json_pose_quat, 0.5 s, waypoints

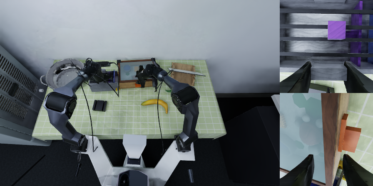R 390 -33 107, 26 38 -89, -95 -8 -31, 35. L 367 202 123, 22 3 -97, 9 -100 -1, 40. Camera -142 -29 938, 46 -2 -89, 0 -100 2
{"right": {"position": [0.390, -0.033, 0.107], "rotation": [0.237, -0.736, 0.634, 0.027], "gripper": 0.035}, "left": {"position": [0.367, 0.202, 0.123], "rotation": [0.012, -0.992, -0.045, -0.113], "gripper": 0.040}}

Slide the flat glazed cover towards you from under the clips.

{"right": {"position": [0.388, -0.031, 0.112], "rotation": [0.239, -0.735, 0.634, 0.031], "gripper": 0.036}, "left": {"position": [0.377, 0.198, 0.135], "rotation": [0.006, -0.989, -0.043, -0.138], "gripper": 0.020}}
